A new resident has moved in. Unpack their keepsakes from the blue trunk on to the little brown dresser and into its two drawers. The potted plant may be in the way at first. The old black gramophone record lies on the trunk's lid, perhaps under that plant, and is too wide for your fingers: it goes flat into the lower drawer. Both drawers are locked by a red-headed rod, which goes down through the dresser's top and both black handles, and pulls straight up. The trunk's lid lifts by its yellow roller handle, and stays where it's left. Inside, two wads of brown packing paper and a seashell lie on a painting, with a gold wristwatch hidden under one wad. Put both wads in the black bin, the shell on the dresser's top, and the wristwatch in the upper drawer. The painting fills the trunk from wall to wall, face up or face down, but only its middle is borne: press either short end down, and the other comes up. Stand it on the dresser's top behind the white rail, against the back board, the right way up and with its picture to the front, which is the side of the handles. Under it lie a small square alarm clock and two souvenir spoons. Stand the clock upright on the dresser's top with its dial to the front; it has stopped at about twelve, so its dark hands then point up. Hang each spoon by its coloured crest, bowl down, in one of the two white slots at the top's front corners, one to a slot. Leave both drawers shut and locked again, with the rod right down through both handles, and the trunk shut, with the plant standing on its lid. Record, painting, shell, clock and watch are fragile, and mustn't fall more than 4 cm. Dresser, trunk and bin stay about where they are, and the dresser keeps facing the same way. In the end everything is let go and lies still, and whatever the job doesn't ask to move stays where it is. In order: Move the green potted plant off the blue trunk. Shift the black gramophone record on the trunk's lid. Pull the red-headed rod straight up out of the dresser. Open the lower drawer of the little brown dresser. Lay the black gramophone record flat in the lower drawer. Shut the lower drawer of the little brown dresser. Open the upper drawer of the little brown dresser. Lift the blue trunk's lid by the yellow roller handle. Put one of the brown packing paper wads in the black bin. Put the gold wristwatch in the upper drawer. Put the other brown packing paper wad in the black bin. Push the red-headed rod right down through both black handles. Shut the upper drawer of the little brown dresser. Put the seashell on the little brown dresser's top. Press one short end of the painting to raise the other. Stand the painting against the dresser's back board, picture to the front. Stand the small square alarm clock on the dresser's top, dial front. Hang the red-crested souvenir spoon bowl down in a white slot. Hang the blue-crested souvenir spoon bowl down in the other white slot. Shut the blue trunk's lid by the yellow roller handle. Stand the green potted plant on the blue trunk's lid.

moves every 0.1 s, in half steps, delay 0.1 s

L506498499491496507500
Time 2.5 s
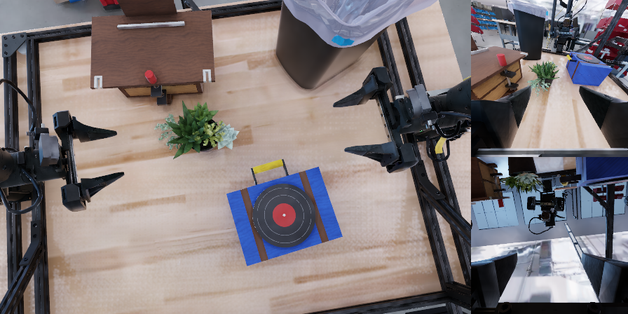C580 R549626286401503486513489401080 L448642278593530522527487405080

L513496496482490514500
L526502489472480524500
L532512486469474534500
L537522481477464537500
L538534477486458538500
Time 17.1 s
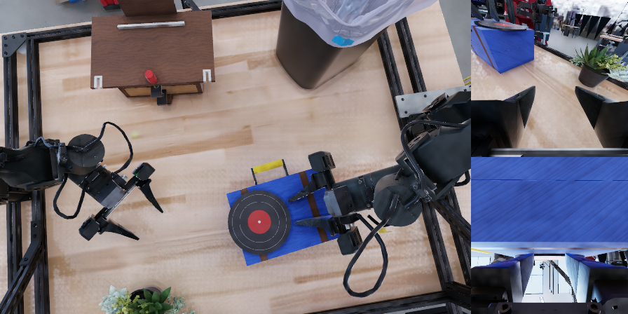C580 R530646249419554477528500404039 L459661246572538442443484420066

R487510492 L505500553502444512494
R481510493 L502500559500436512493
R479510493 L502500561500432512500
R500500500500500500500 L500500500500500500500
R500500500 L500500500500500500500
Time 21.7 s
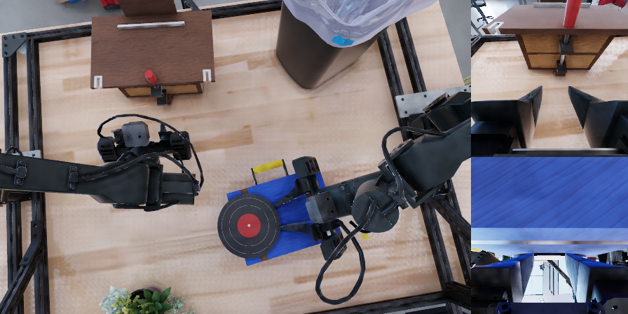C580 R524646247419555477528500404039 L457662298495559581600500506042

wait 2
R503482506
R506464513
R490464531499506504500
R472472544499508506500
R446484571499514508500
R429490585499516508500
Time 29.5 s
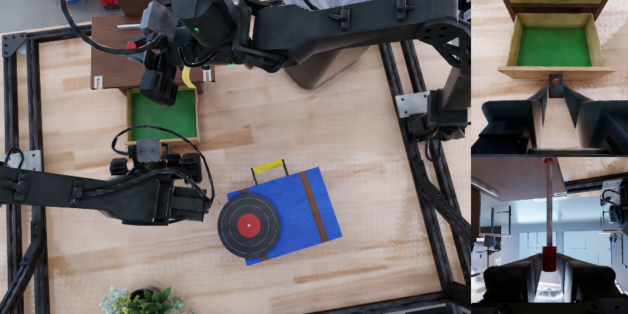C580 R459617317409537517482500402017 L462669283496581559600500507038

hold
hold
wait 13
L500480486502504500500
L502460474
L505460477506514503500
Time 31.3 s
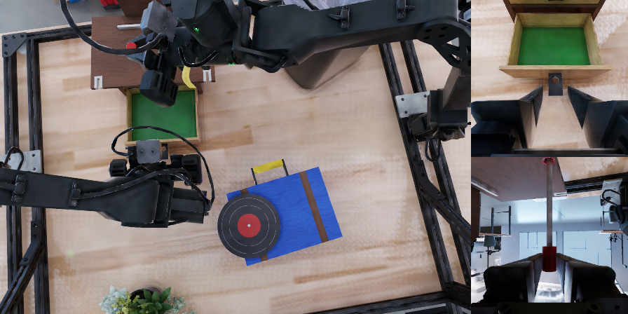C580 R459617317409537517482500402017 L463665280497581559600500505040

L508470489509524505500
L510486503515540508500
L515492510519550509500
L517494510525556510500
L517490506529560510500
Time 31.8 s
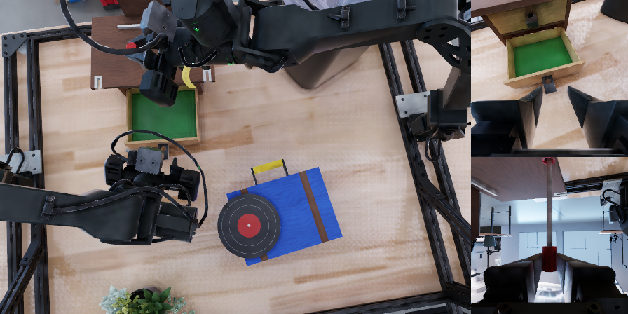C580 R459617317409537517482500402017 L466661280514573567595508471040

L519488497533562511494
L519488491533562511494
L519486480535560509494
L518484474537560509500
L519484464539558508500
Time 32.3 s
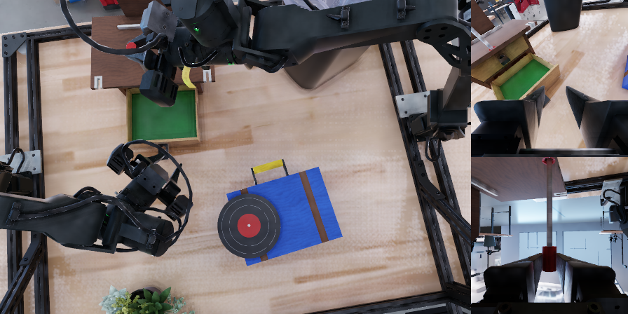C580 R459617317409537517482500402017 L471658277548555569566529431034

L520484458539556508500
L521482452540552506500
L519482448542552506500
L520482446546550506494
L522484445546550506494
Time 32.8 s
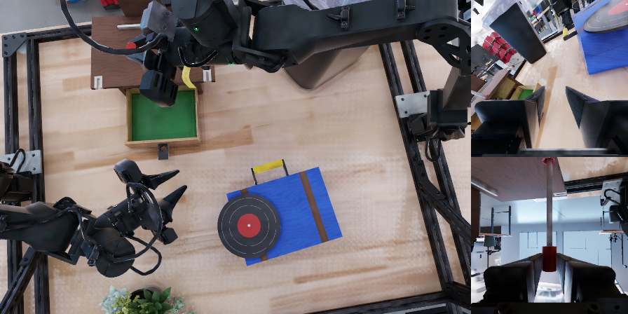C580 R459617317409537517482500402017 L477653265576535555527559424032

L525484441548550505494
L524484443550550503500
L524484447552548501500
L525484449554546502500
L524488457557544500500
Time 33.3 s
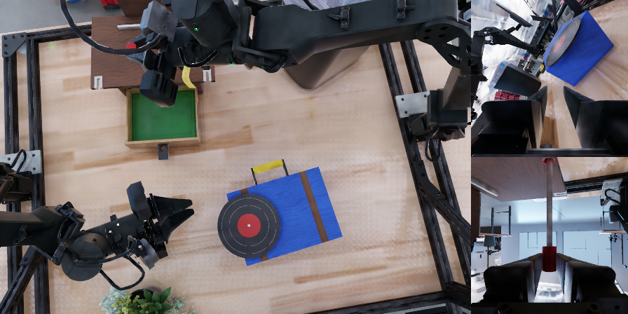C580 R459617317409537517482500402017 L483649251594518529498587451026

L525490463557544500500
L524494475553538499500
L523496481549534497500
L518496486539526497500
L513494492529518498500
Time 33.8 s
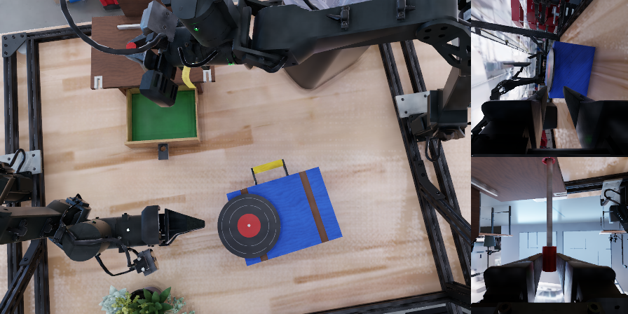C580 R459617317409537517482500402017 L489647244599510503490599495026

L506502497514508500500
hold
hold
hold
hold
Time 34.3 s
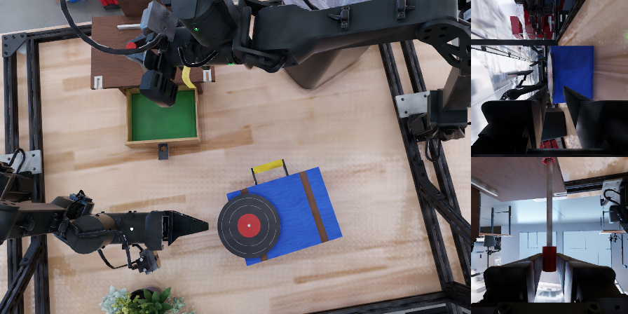C580 R459617317409537517482500402017 L490647244600510500490600501026

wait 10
L514498500
L531498498
L541500498
L540502500
L538500499498500498500
L535502499
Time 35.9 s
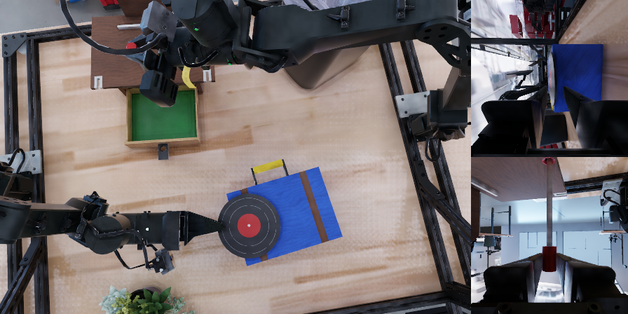C580 R459617317409537517482500402017 L499647244600509501491600501026

L520500499500502498474
L506500499500502500474
L500500500500500500485
hold
L500506500
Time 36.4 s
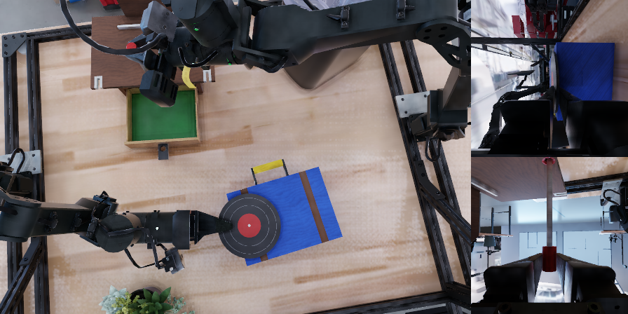C580 R459617317409537517482500402017 L502646244600507500493600500004

L500504498
L496490499
L492476501
L492470499
L492468499
L496476499
L498490500
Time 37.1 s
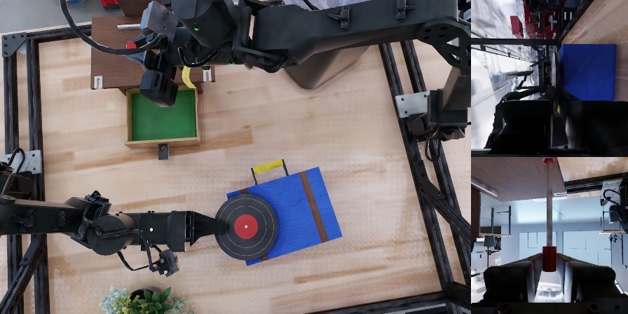C580 R459617317409537517482500402017 L500642244600510500490600501004

L500496500
L502494500
L502494500
L500494500
L500496500
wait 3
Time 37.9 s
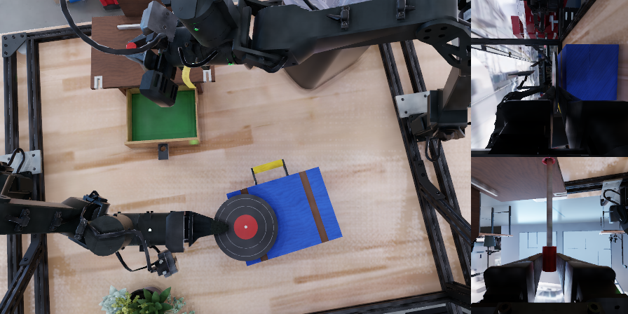C580 R459617317409537517482500402017 L500641244600509500491600501004

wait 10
L483496520499504506497
L466492542497506510497
L442490567494510515497
L424488578492512517497
L407494586491514519497
L401498585489514521497
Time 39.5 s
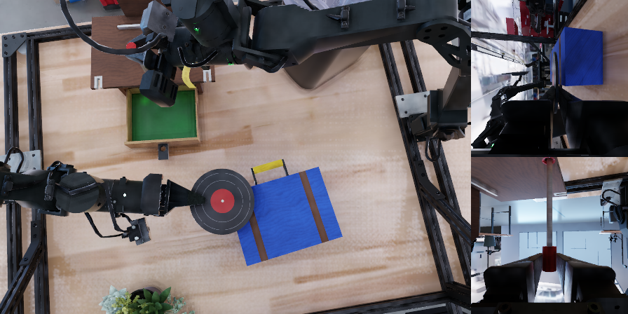C580 R459617317409537517482500402017 L485638260598520492479598495004

L395506584489510521497
L392512582489508519497
L388518579492500517497
L388522575494496515497
L391528573496488514497
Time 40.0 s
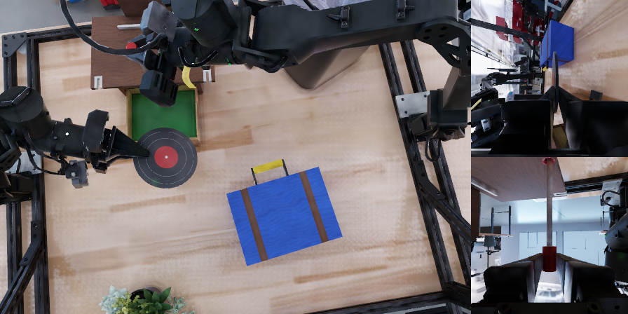C580 R459617317409537517482500402017 L457640281593534487464592487004

L390528575498482514497
L410526564501478510497
L427524556503478508497
L463524545503484505497
L488522539502488502497
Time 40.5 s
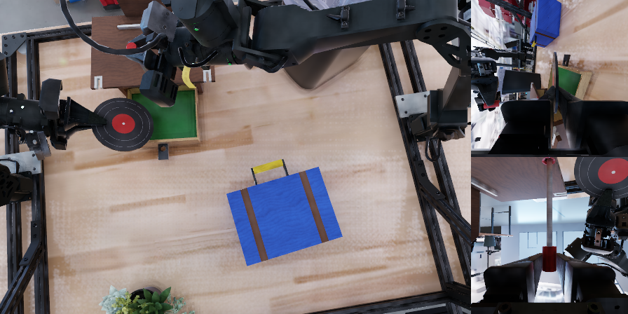C580 R459617317409537517482500402017 L437647297591541502460590482004

L512522526
L524522519
L526518514
L525516512
L513508506
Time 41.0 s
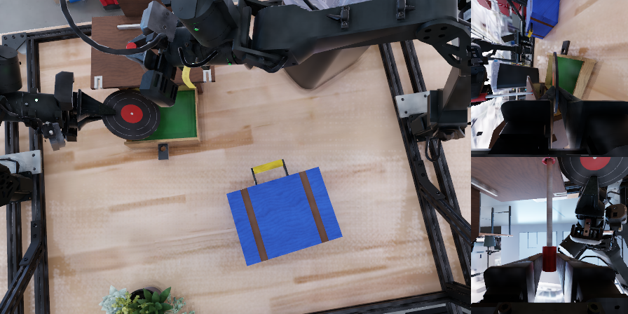C580 R459617317409537517482500402017 L442651302591541505460590480004

L504502503
hold
hold
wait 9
L510504501
L518510503
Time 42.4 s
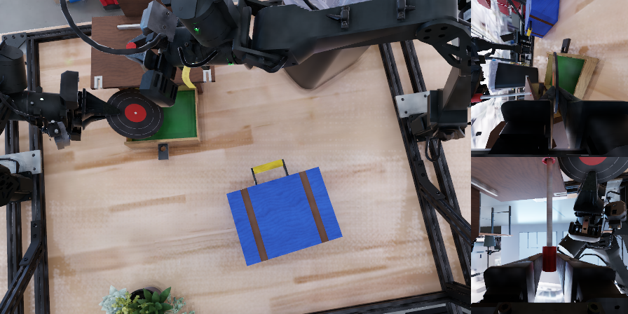C580 R459617317409537517482500402017 L443652302591542504460589480004

L522512503
L522512503
L522514503
L523514505
L524512503
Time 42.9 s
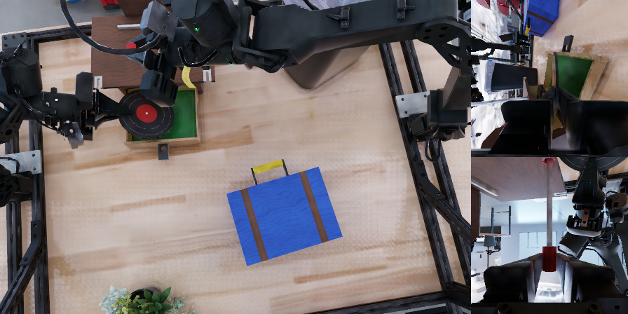C580 R459617317409537517482500402017 L449655303591542504460589480004

L526510504
L523512505
L523510505
L525510506
L527512506
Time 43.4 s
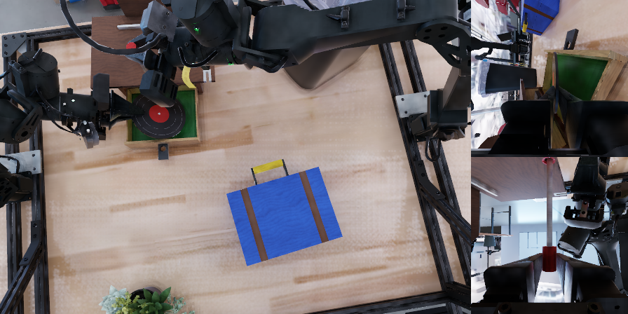C580 R459617317409537517482500402017 L455658304591542504459589480004

L522512505
L516510502
L508506501502498500514
L504502503502498500509
L500502500500500500506
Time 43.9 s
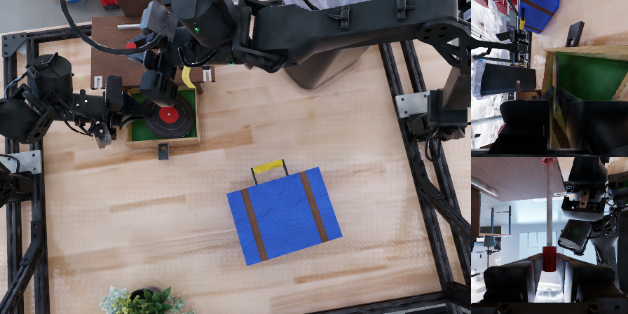C580 R459617317409537517482500402017 L459660304591542505460589481013

hold
hold
hold
L502502502505502505500
L502506502511504510500
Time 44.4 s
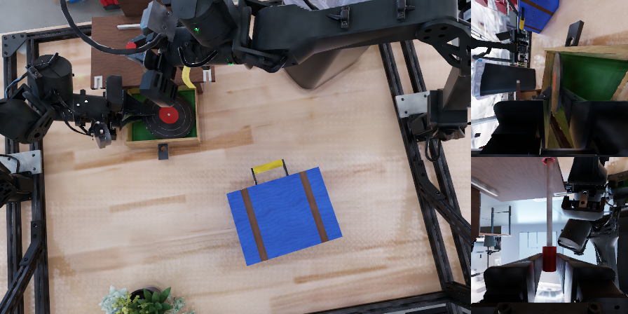C580 R459617317409537517482500402017 L459661305590543505459589481012

L502506500514508514500
L500508500514508516500
L502508500512508516500
L502508502512506514500
L500508500508504515506
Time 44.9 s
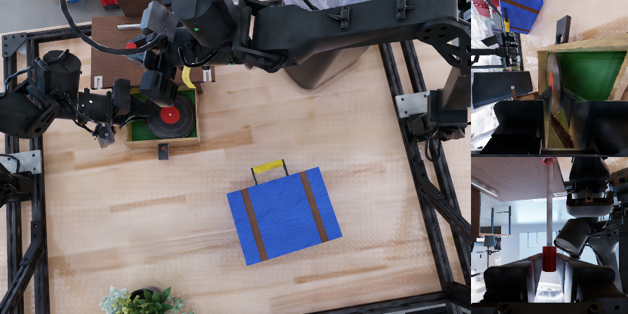C580 R459617317409537517482500402017 L459663305584553505447584494012

L498506500504502515506
L496506499500500516506
L496508499500500516500
L494510499499500518500
L494508499497500518500
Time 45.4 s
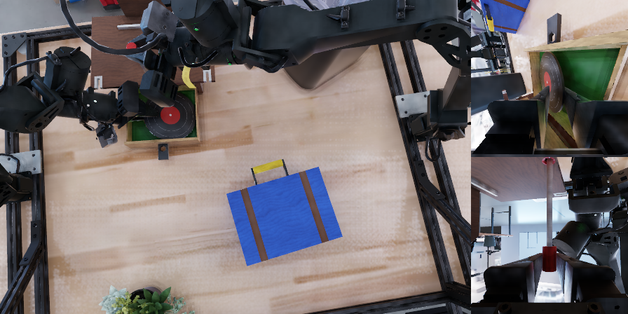C580 R459617317409537517482500402017 L458665305576565505435576496019

L492506501497500518500
L492506501500500516500
L492506501499500518500
L490506499499500520500
L486506498497500520500
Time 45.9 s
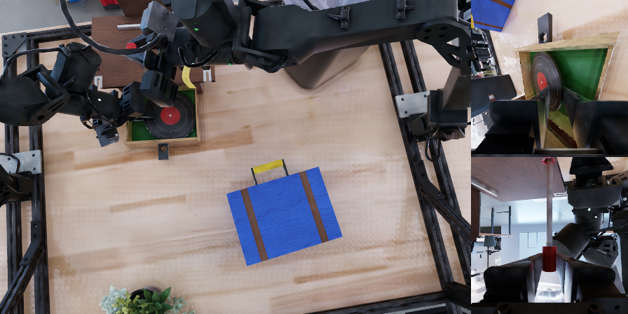C580 R459617317409537517482500402017 L456666305565576504424565495019

L482506497497500520500
L474504498499500518500
L466502499500500516500
L478502499499500510500
L492500499
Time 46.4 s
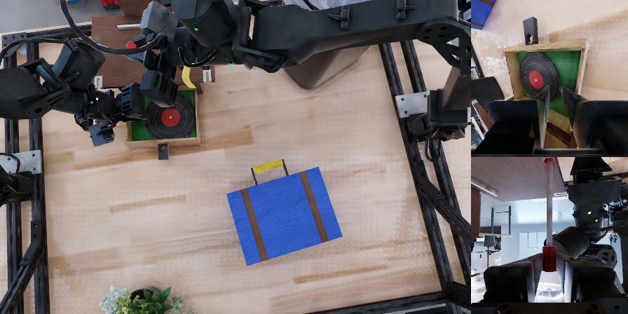C580 R459617317409537517482500402017 L450667304554584503416554496019

L498502500500498502505
L498502500500498500505
L496502497
L496504497
L498504500
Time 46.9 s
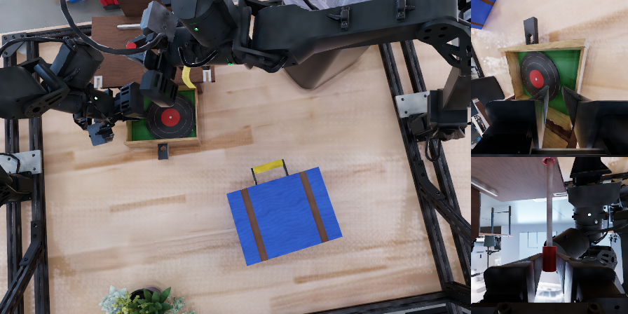C580 R459617317409537517482500402017 L451666304554584504416554495022

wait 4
L490476499
L484450498
L486440498498496498500
L492444497499492496500
L503466494495478491500
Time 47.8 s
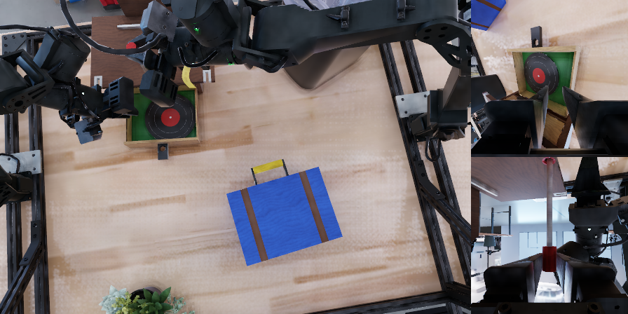C580 R459617317409537517482500402017 L447657303553585504416553492023

L509486493492468487500
L516496486488454482495
L519492482487446478495
L517488476485442476493
L516484474484442473500
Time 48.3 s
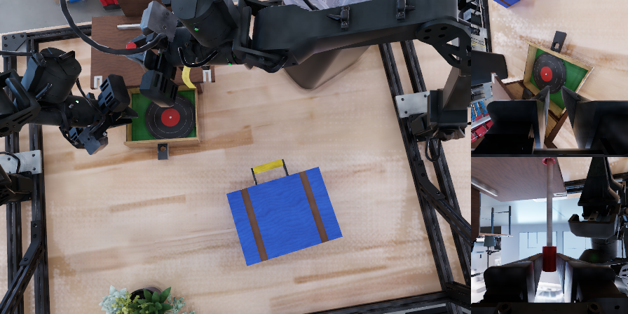C580 R459617317409537517482500402017 L450656300560578518434561456018

L516484472484442471495
L514484472484442469500
L514480472486442470495
L510482471484442471500
L508484473484444469500
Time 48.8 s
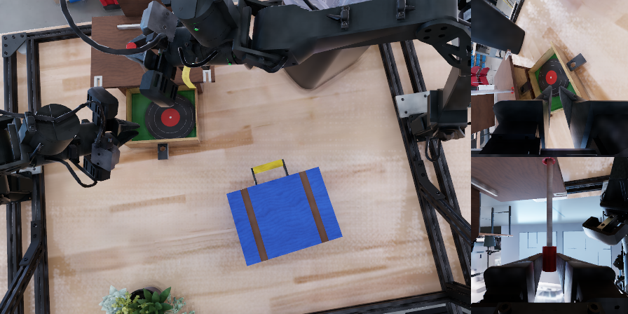C580 R459617317409537517482500402017 L453652292561568540480563425011

L508486475486444470500
L508490475486446472500
L508488475486446472500
L505494478488448472495
L505496478488450472495
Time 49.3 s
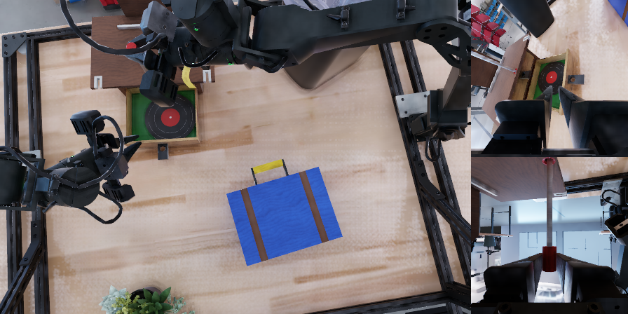C580 R459617317409537517482500402017 L454651286552560561531553421007

L503502482488454472492
L504502482488454472500
L504508486490454472500
L504510486490454472500
L501518490490454472500
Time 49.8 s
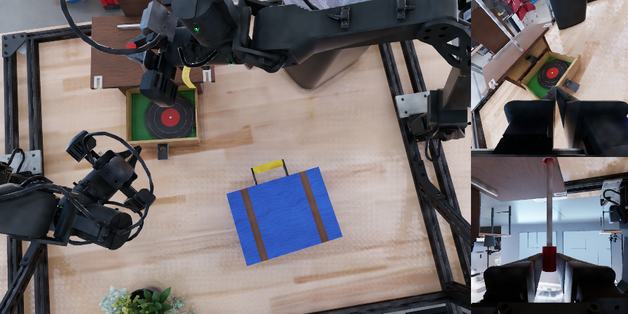C580 R459617317409537517482500402017 L454653283536556574571535439000

L501522492488454472500
L500532498488452468500
L500540500489450466500
L497546504490454468500
L497546508492458473500
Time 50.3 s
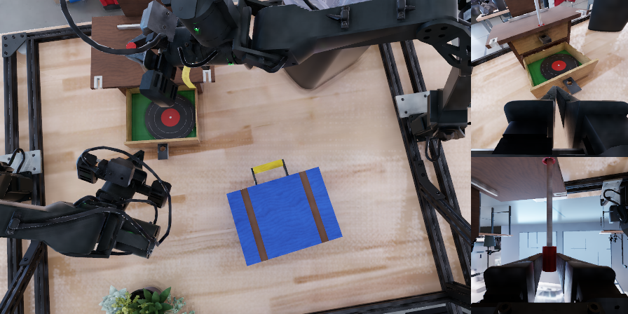C580 R459617317409537517482500402017 L453662282517556581596509473000

L498538516495470481500
L501526522496480485500
L500512528499490494500
L500504530
L500498544
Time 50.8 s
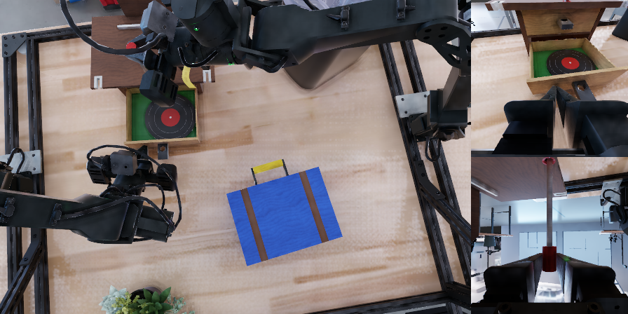C580 R459617317409537517482500402017 L452668288509557582599500489000

L498498554
L499498564
L498498568
L498496574
L498496574
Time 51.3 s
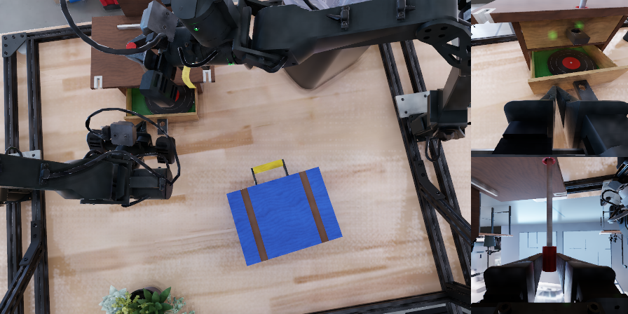C580 R459617317409537517482500402017 L451668305509557582599501489000

L498496568
L499496564
L500498542
L500498526
L504496517
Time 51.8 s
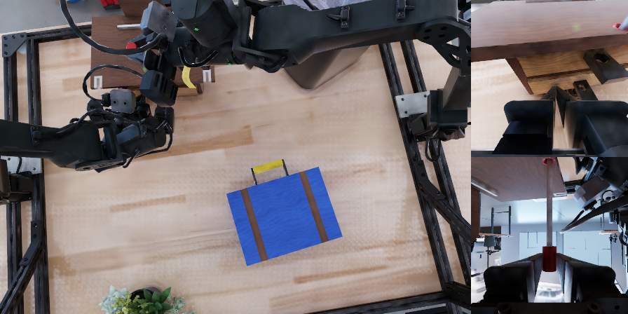C580 R459617317409537517482500402017 L450668318509557581599500488000

L504498515
L503498508
L503498505
L502496502
L502496502
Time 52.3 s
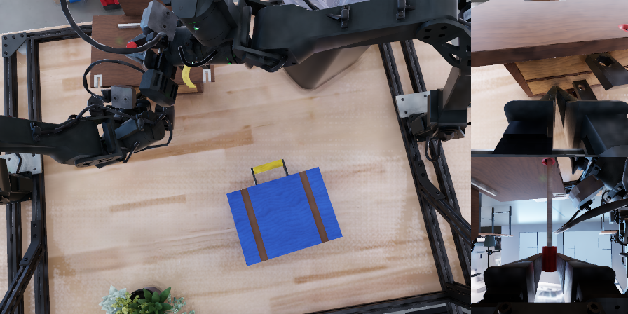C580 R459617317409537517482500402017 L450668319510558581599500488000

L502496502
L502496502
L504496503
hold
hold
L504496503
hold
L502496500
L502496502
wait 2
L500486484
L499474467
L508466455505496497514
L517466450505496497510
L530454460513492496530
L539444469521488495522
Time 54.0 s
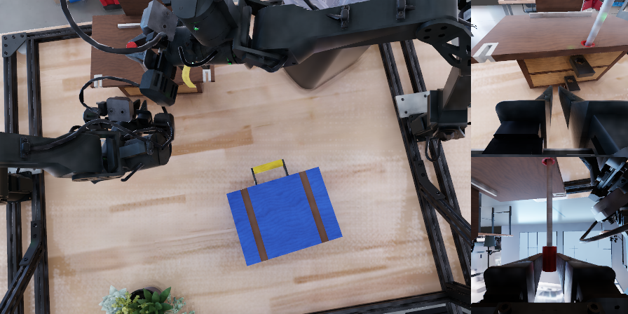C580 R459617317409537517482500402017 L452660310507554584600500491017

L541446482527486498524
L536454491526486500512
L528478504518486501507
L521496509510486499500
L512508518504492499500
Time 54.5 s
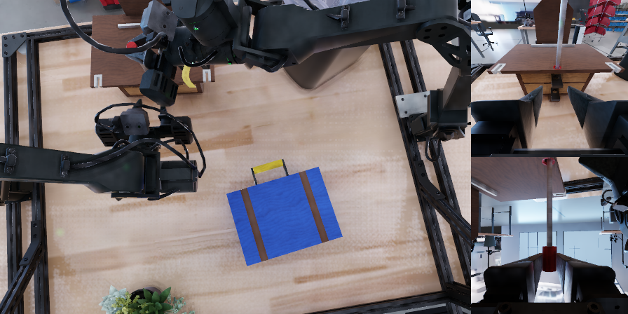C580 R459617317409537517482500402017 L460652309496537593600499505041

L505510523
L503510525
L501510520
L499508520
L499508520
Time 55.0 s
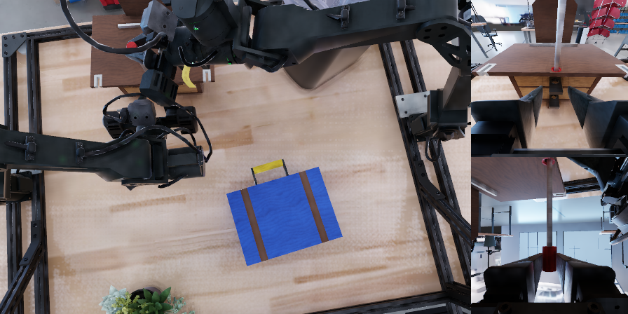C580 R459617317409537517482500402017 L460654315495536593600499506041

L501504510500500500492
L502502502500498500492
L505500497498500498484
L502500498498500500484
L502500498500500500484
